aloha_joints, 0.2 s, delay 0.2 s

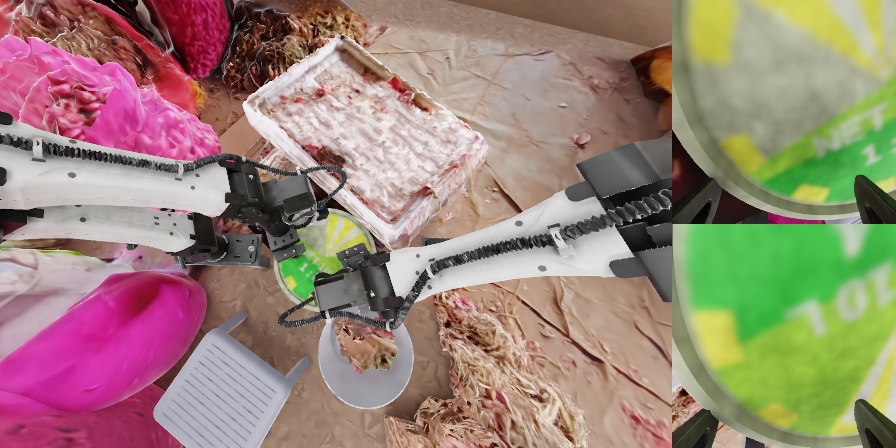R joints 107 99 48 -37 8 -8, -55 -43 340, 12 8 -99, 90 40 14, 94. L joints -71 76 28 -38 10 -5, 31 129 345, -15 -12 -98, -90 -40 19, 94. Camera -82 1 896, 27 2 -96, 3 -100 -2
[-1.233, 1.324, 0.488, -0.667, 0.182, -0.088, 1.00, 1.860, 1.719, 0.835, -0.648, 0.137, -0.138, 1.00]

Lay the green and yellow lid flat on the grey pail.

[-1.394, 1.205, 0.504, -0.654, 0.247, -0.249, 1.00, 1.931, 1.704, 0.933, -0.674, 0.251, -0.058, 1.00]
